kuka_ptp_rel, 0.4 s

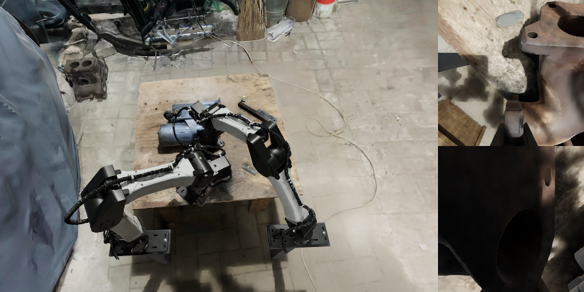R joints 40 131 108 -62 -5 -89, 345 27 33, 1 12 -99, 77 63 9, 28. L joints -62 90 64 -71 -14 -111, 145 90 87, 15 22 -96, 74 -67 -4, 15. Camera -173 -9 931, 51 -1 -86, -4 -100 -2

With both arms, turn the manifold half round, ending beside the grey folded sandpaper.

R: PTP_REL {A1 -0.15, A2 -1.19, A3 1.74, A4 -0.23, A5 1.88, A6 -0.45}
R: GRIP(68.3)
L: PTP_REL {A1 0.51, A2 -1.98, A3 0.27, A4 0.84, A5 0.58, A6 0.25}
L: GRIP(52.1)
